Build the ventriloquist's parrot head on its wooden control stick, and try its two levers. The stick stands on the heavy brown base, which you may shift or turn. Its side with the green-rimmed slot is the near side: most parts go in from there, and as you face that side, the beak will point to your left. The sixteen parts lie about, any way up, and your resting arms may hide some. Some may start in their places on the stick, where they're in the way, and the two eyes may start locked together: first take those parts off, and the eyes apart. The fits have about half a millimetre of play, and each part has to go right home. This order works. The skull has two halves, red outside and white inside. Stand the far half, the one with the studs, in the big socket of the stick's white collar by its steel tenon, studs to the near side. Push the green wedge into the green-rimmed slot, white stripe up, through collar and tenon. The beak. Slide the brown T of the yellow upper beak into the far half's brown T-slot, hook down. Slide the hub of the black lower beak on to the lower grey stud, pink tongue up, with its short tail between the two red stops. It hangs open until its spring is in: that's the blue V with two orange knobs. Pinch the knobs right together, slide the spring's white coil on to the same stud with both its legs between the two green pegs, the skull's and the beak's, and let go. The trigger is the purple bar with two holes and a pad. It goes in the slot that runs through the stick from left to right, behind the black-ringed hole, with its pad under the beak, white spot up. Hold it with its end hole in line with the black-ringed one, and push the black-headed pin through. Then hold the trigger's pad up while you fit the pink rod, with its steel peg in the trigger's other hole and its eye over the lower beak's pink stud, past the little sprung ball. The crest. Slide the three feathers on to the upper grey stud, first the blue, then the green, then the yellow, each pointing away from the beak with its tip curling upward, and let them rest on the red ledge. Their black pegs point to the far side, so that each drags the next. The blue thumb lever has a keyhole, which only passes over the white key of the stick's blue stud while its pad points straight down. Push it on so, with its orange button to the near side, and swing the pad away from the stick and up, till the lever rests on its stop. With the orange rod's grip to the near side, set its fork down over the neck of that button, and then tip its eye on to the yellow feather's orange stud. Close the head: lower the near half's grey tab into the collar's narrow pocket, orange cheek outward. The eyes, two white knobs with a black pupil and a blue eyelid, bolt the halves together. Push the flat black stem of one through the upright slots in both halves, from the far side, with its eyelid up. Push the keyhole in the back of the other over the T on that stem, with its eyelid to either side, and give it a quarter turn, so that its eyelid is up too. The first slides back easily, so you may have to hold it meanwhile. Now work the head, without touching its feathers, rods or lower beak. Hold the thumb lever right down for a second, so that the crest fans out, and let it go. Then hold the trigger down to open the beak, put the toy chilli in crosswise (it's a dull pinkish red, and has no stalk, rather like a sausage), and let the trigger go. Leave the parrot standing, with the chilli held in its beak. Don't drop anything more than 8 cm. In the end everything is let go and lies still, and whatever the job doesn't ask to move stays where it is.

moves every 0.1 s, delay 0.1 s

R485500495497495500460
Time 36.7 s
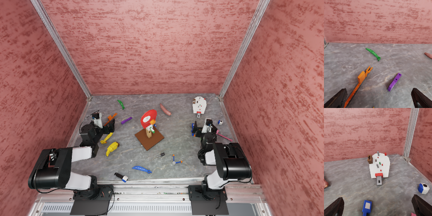C551 R566689376511512599599502489090 L410688381514524596599491488090

R471501491495490499460
R459499486493487499471
R467500488494489499493
R467505486492489498500
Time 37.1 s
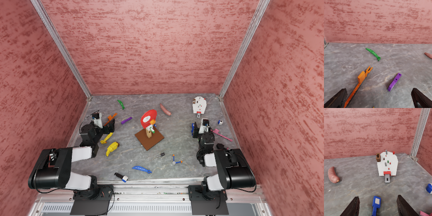C551 R558687374502514599600502498047 L410688381514524596599491488090

R466509485489489497500
R460508482489487496500
R459502482491487496500
R460501484491487496500
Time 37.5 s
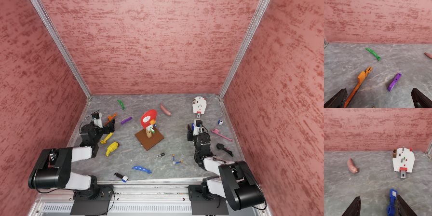C551 R547687370490521597599502510045 L410688381514524596599491488090

R460498486492488496500
R464490489496489497500
R467485491498490498500
R469482492500491499500
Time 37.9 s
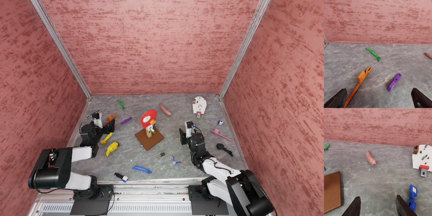C551 R533687364474529592596500527045 L410688381514524596599491488090

R467478493501490499500
R466476493502490500500
R467475493503490501500
R466474493503490501500
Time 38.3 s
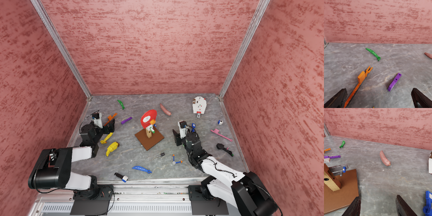C551 R521684361462531587592500540045 L410688381514524596599491488090

R466474493503490502500
R463470494504489503500
R463470495504489503500
R464473495504490503500
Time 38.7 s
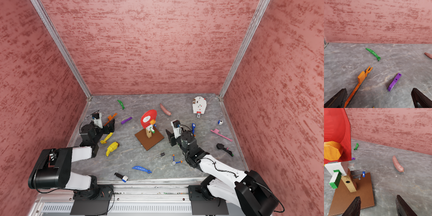C551 R511679358453529583587500549045 L410688381514524596599491488090

R468475495503491503500
R479481497503494502500
R482483499502495502500
R483485500502495502500
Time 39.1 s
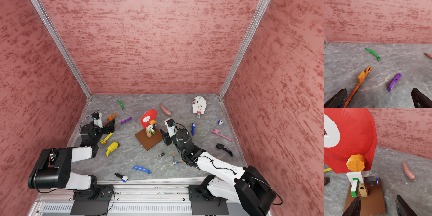C551 R502673357445527579582501557045 L410688381514524596599491488090

R480485500502495502500
R482485500502495502500
R484485500503496502500
R485484500503496502500
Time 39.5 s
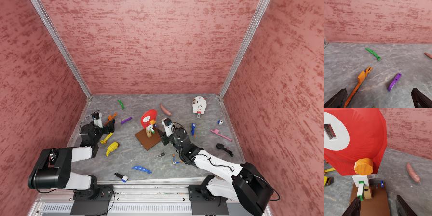C551 R498673357442528577580501560045 L410688381514524596599491488090

R485484500503496502500
R485483501503496502500
R487484500503497502500
R490486500503497502500
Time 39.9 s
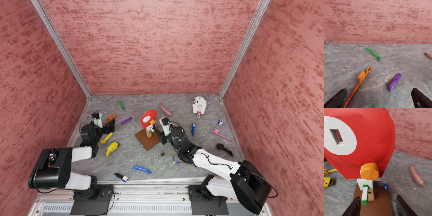C551 R495672357440527575579501562045 L410688381514524596599491488090

R493488499502498502500
R494488500503498502500
R495488500503498502500
R495487501503499502500
R495488501502499502500
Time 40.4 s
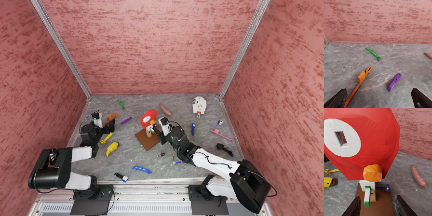C551 R493671357439527575578501563045 L410688381514524596599491488090

R496490500
R498496500
hold
hold
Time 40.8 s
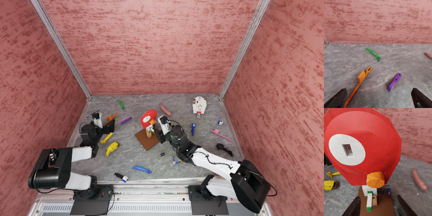C551 R492668357438525575577501564045 L410688381514524596599491488090

hold
R495502506501500500500
R490504511502501501500
R490502511
R490497511503501502500
R492491510504501503500
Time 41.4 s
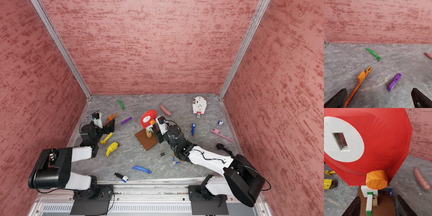C551 R490672359438527574577501564045 L410688381514524596599491488090

R491490511504501504500
R494494509503501503500
R495495508502501502500
R496495509502501502500
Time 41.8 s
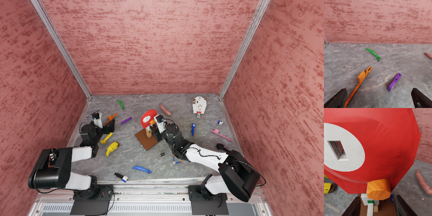C551 R487672361438525574577501564045 L410688381514524596599491488090

R496494510502501502500
R496496511
R499497509
R500496507
